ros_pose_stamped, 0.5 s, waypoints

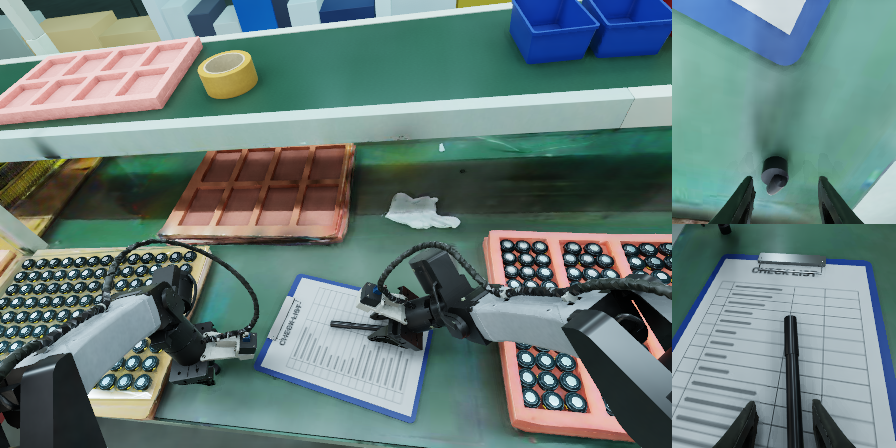R 307 68 33, 2 80 -60, 100 -3 -2, 41. L 205 379 30, -2 0 -100, -97 -26 2, 47. Camera -1 5 708, 63 19 -75, 12 -98 -15
right_pose: {position: {x: 0.3074, y: 0.0678, z: 0.0326}, orientation: {x: -0.646, y: -0.619, z: -0.315, w: 0.316}}
right_gripper: {position: 0.0412}
left_pose: {position: {x: 0.2052, y: 0.3786, z: 0.0302}, orientation: {x: 0.792, y: -0.610, z: -0.010, w: 0.007}}
left_gripper: {position: 0.0469}

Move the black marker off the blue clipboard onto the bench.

right_pose: {position: {x: 0.3131, y: 0.0669, z: 0.0226}, orientation: {x: -0.650, y: -0.617, z: -0.315, w: 0.314}}
right_gripper: {position: 0.0405}
left_pose: {position: {x: 0.2092, y: 0.3795, z: 0.0170}, orientation: {x: 0.795, y: -0.607, z: -0.003, w: 0.002}}
left_gripper: {position: 0.0462}
